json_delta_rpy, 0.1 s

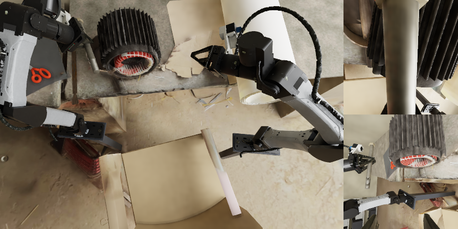R 188 -80 372, 38 81 -44, 14 -52 -84, 51. L 257 301 307, 33 -36 -88, 47 -74 48, 20. Camera -159 -24 947, 27 2 -96, 8 -100 0

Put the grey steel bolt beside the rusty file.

{"right": {"position": {"x": -0.6, "y": -1.0, "z": -2.4}, "rotation": {"roll": -0.3, "pitch": 0.4, "yaw": 0.0}}, "left": {"position": {"x": 1.7, "y": 11.5, "z": -6.8}, "rotation": {"roll": 0.8, "pitch": 0.2, "yaw": 0.4}, "grip": 0.00}}
